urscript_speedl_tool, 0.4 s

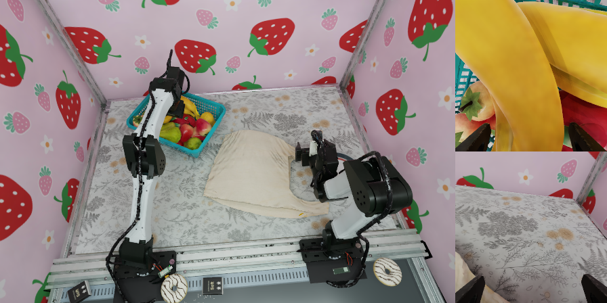R 301 815 557, 4 27 96, 99 -16 1, 92. L -267 790 704, -34 87 37, 93 37 0, 73. Camera 900, -2 84 54, 100 2 0

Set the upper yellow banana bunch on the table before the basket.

speedl(in_tool([0.000, 0.000, 0.000, 0.00, 0.00, 0.00]), a=5) # right
rq_move(0) # right
speedl(in_tool([0.001, 0.000, 0.001, 0.00, 0.01, 0.00]), a=5) # left
rq_move(87) # left
